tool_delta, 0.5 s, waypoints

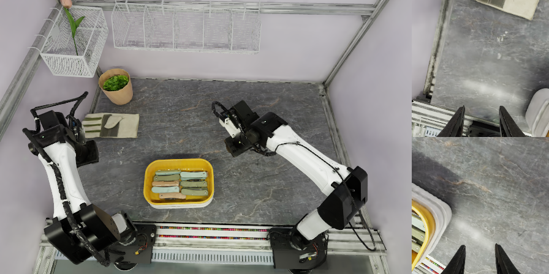R 113 753 374, -22 95 23, 84 6 54, 35. L -377 744 319, -7 97 23, 96 0 29, 40. Camera 936, 2 88 48, 100 -2 0

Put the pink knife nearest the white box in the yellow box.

R476586477490492512501 L500500500500500500499
